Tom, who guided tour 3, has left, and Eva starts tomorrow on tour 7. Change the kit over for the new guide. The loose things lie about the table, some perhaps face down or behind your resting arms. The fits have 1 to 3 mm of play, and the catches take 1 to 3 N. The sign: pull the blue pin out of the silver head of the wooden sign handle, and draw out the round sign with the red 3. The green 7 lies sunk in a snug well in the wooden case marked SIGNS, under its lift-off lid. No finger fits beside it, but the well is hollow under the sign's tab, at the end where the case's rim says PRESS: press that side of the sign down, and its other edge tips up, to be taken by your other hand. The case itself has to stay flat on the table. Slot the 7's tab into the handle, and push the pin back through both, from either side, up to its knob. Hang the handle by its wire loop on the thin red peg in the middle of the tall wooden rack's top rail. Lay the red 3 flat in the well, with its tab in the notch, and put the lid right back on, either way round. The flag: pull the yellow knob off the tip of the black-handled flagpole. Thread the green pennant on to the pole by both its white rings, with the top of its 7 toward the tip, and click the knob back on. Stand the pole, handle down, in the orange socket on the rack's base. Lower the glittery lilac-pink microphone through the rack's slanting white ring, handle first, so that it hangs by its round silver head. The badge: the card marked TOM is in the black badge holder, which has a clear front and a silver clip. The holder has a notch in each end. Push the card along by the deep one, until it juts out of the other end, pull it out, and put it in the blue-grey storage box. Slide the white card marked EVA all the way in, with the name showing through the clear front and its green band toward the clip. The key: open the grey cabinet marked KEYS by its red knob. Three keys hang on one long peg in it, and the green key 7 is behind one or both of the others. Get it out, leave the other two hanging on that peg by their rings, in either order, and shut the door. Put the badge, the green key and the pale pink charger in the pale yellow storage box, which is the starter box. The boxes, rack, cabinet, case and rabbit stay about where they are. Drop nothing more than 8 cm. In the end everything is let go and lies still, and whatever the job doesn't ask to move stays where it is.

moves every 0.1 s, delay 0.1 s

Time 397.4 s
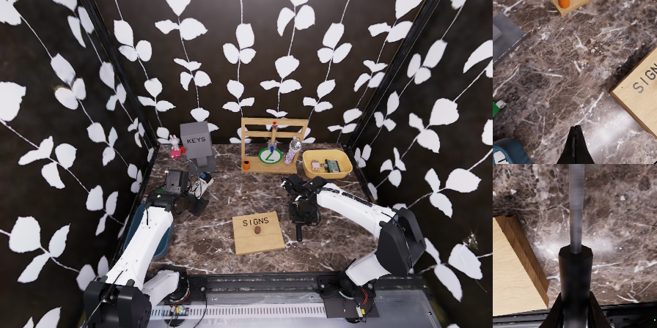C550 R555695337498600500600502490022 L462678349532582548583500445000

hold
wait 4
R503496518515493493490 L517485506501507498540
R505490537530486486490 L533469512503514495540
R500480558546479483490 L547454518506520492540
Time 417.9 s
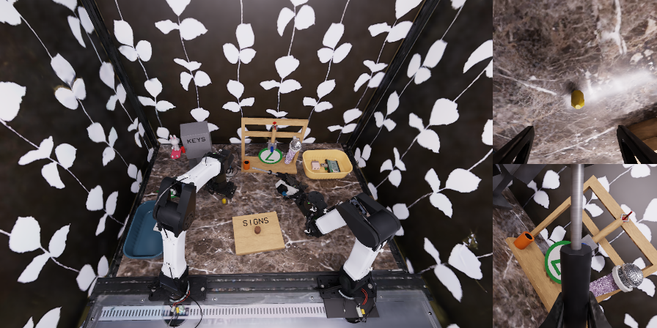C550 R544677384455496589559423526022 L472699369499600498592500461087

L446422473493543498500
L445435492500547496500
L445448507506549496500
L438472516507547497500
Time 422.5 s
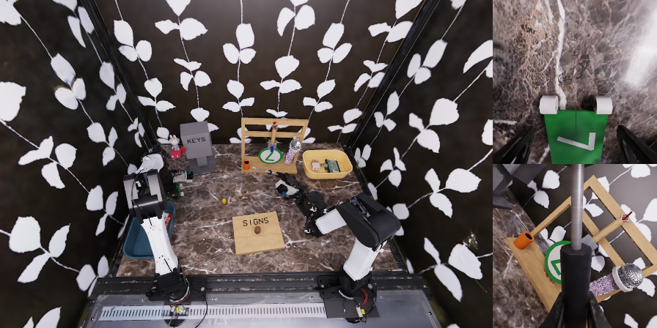C550 R544677384455496589559423526022 L414716385509600504530501405087

L499505499
hold
hold
hold
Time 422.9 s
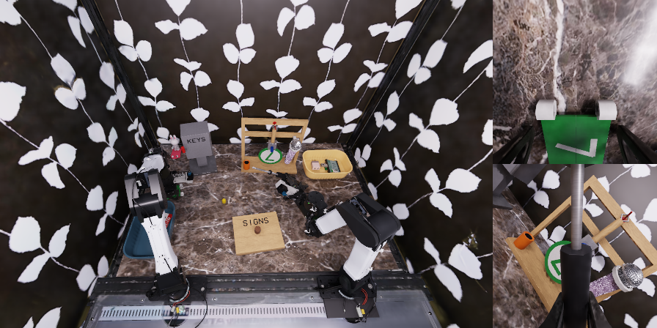C550 R544677384455496589559423526022 L414718385508600503530501405087

hold
L500500499500500499466
L500500499500500499466
L500500500500500499482
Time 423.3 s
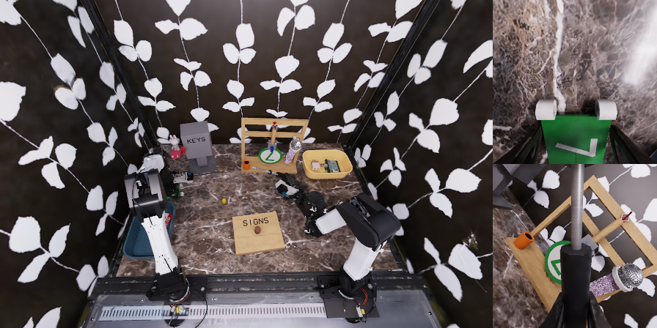C550 R544677384455496589559423526022 L414718385508600503530501405066

L500500500500500500488
L500500500500500500488
L500500500500500500489
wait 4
R485504497490487511490 L501481495498500499490
R470508493479474522490 L503461490496500498490
R461508490471464530490 L505443493498499498490
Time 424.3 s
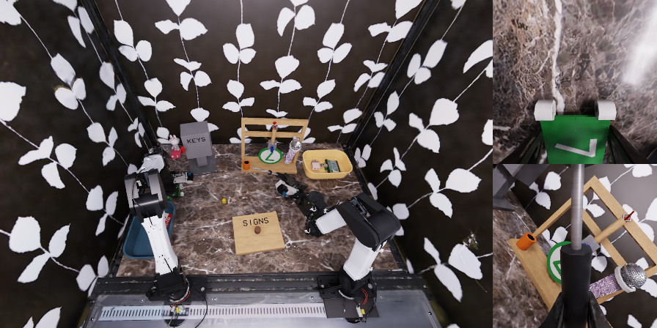C550 R541679383448498586561429535022 L414716384509600501530498405066

R458504487466460534490 L507431498501498498490
R461503487466461532490 L523427503509481492490
R465507488466463529490 L539424506516466486490
R469513490465466526490 L560423500516452478490
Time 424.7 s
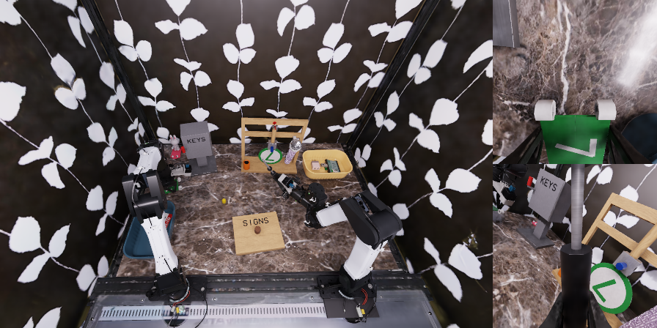C550 R531677382422498563559462572022 L417700385512599506542500409066

R472515492464468524490 L573425496515445471490
R476512498470472522490 L578429498513449467490
R479508503477476520490 L576431502513455464490
R489504506490488512490 L574427509513463462490
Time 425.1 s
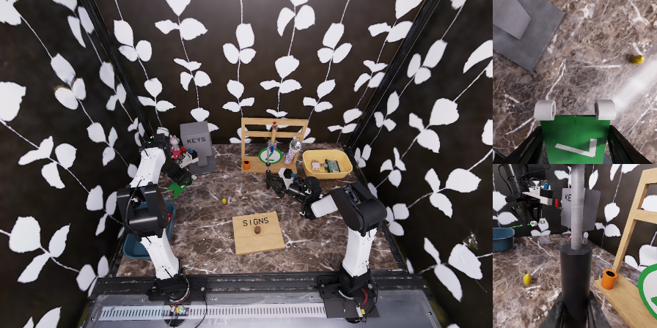C550 R523682383409496541541499591022 L441682381528592526578493438066

R498500507501498504490 L573422514514468459490
R502496504505501501490 L572418514511472456490
R502496504504502500490 L572415511509476454490
R501498503 L569414507506479452490
